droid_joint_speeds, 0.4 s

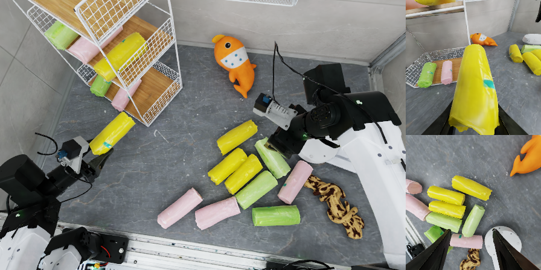R joints 14 105 99 -73 -15 -46, 358 -164 173, 10 29 -95, 89 -46 -4, 69. L joints 27 49 16 1 52 34, 269 293 142, 82 -47 -32, -52 -85 -11, 43. Camera 150 -3 723, 31 5 -95, 15 -99 0

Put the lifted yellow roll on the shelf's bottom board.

[-0.11, 0.32, 0.04, 0.01, 0.07, 0.46, 0.21, -0.30, 0.73, 0.11, 0.92, -0.42, -0.45, 0.55]
